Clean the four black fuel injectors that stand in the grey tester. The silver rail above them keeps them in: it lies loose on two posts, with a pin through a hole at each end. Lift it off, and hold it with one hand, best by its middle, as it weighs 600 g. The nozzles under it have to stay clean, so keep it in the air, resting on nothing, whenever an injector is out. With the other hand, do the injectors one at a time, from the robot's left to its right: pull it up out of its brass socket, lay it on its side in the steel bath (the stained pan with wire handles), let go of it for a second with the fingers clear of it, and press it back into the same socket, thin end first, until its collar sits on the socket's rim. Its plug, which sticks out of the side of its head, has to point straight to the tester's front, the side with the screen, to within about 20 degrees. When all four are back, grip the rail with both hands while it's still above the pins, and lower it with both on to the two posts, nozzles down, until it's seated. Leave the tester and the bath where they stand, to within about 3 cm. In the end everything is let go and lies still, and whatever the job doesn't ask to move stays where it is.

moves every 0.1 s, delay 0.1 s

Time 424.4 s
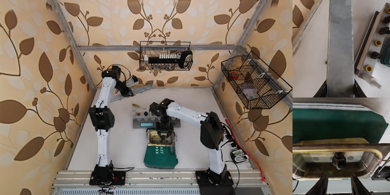C549 R526698336502596473600497497040 L474670405552582522541498409037

R501483500502501502500
R500483501502501502500
R500485501502501502500
R500490500
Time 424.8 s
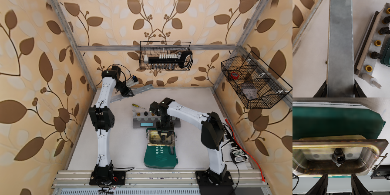C549 R526695336501597474600498496040 L474670405552582522541498409037

R501496500
hold
R500502501
R499502501
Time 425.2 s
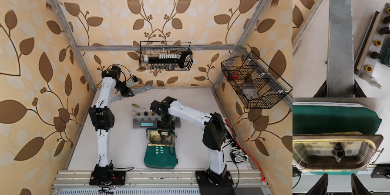C549 R526693336500597475600499496040 L474670405552582522541498409037

R499502501
R499502501
R500502501
R500503501
R500503501
R500502501
R500502501
R500502501
R500502500
R500502500
R499502500
R500502500
R500502500
R500506503499500500500
R499511504498501500500
R498519506496502500500
R498523506495502501500
R499519505496502501500
R500518501497500501500
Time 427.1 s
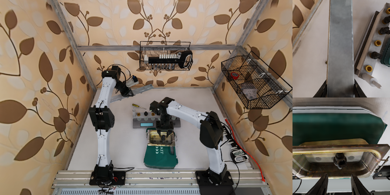C549 R526699338500596472600498493040 L474670405552582522541498409037

R500515498
R500516497
R500515497
R500514498
